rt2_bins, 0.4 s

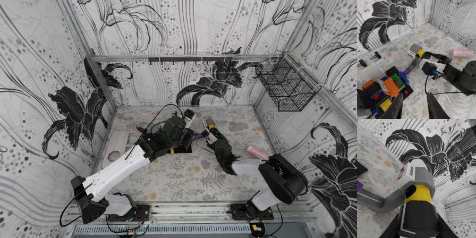R 382 -151 154, 98 4 -19, 17 -69 70, 46. L 277 6 325, 65 -54 -54, -64 -77 1, 32. Camera -129 58 895, 64 0 -77, -1 -100 -1

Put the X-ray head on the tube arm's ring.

0 128 131 128 129 128 130 86 128 128 128 128 128 128 167
